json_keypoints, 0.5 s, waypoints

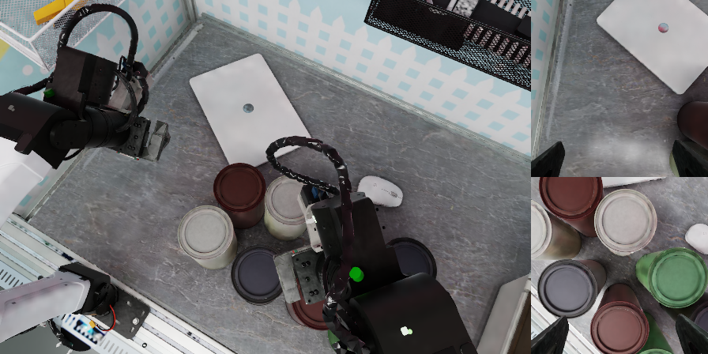R 251 -31 236, 27 28 -92, 73 -68 0, 98. L 303 351 201, 48 8 -87, 15 -99 -1, 99. Camera 135 5 762, 33 17 -93, 48 -88 2
{"right": {"points": [219.0, -65.4, 346.9, 208.2, 8.8, 236.2, 294.2, -71.7, 236.5]}, "left": {"points": [245.1, 341.7, 305.8, 311.9, 292.3, 200.7, 293.9, 410.0, 201.4]}}

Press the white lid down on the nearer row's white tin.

{"right": {"points": [218.6, -66.9, 352.8, 208.9, 9.9, 243.3, 296.4, -71.9, 243.7]}, "left": {"points": [245.1, 341.7, 305.8, 311.9, 291.9, 200.7, 293.8, 410.4, 201.4]}}
